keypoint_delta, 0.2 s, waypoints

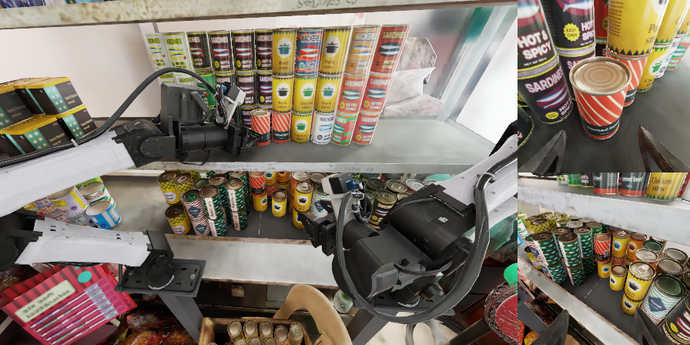R 109 336 301, -47 25 85, 87 -1 49, 60. L -35 231 480, 70 28 66, 69 -1 -73, 66. Camera 570, -2 60 80, 100 4 0

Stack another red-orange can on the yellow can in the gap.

R500500500504500502496500498 L514507515503498498496497504
